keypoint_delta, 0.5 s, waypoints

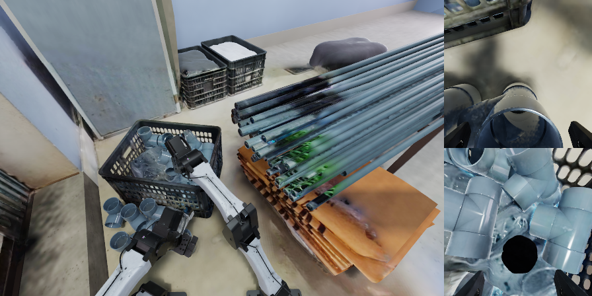R -171 639 519, -17 73 66, 97 0 26, 69. L -170 762 240, 17 92 35, 90 0 -43, 95. Camera 888, -2 73 68, 100 3 0

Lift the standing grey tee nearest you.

R503495494497499501506499502 L499503500501500498502501499
